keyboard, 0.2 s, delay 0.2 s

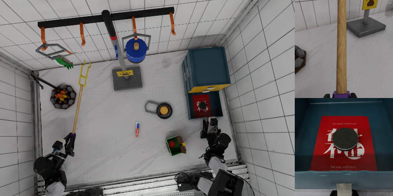R 338 1126 81, -9 53 84, 100 3 9, 17. L -382 1029 -1, 37 27 89, 93 -2 -38, 20. Camera 1164, 0 98 19, 100 0 0

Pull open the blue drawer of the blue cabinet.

R> d1 r1 s4 x5 L> x11
